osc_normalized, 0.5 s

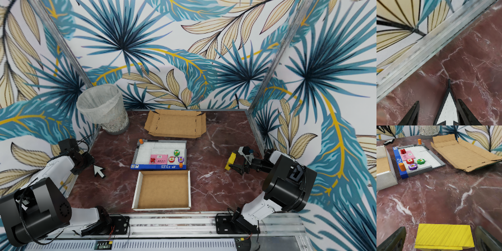R 288 -323 100, 45 80 -39, 87 -49 -2, 89. L 269 487 67, 29 35 -89, 76 -64 -1, 46. Camera -38 -64 798, 62 -1 -78, -1 -100 1

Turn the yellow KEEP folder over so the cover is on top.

[0.002, -0.004, -0.088, -0.007, -0.008, -0.007, -0.91, 0.000, 0.000, 0.000, 0.000, 0.000, 0.000, 0.02]
